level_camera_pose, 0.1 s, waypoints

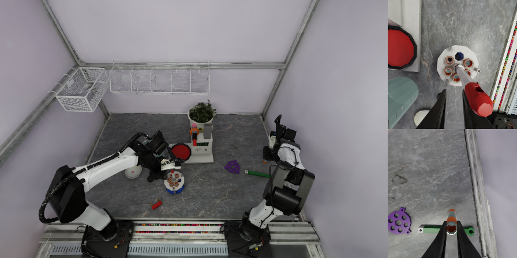R 405 783 471, 8 90 42, 99 -2 -16, 19. L -139 766 353, 30 95 1, 15 -3 -99, 26. Camera 886, 0 77 64, 100 0 0
R601696368508590542599498484019 L465692338530595501515497401026

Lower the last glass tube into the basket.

R583692362489591540596499529000 L448692344522597508513505401025
